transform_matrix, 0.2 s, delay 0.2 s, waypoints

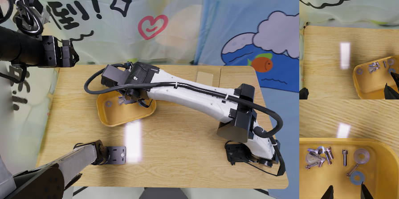R 238 161 81, 28 12 -95, 28 -96 -4, 32. L 270 354 298, 45 0 -89, 0 -100 0, 92. Camera 32 96 619, 32 1 -95, -2 -100 -2
right matrix: 0.920 0.278 0.278 0.238 0.254 -0.960 0.118 0.161 0.300 -0.038 -0.953 0.081; gripper: 0.032
left matrix: 0.891 -0.001 0.453 0.270 -0.001 -1.000 0.001 0.354 0.453 -0.001 -0.891 0.298; gripper: 0.092

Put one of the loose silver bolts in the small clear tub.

right matrix: 0.918 0.264 0.295 0.239 0.232 -0.963 0.137 0.171 0.320 -0.057 -0.946 0.086; gripper: 0.031
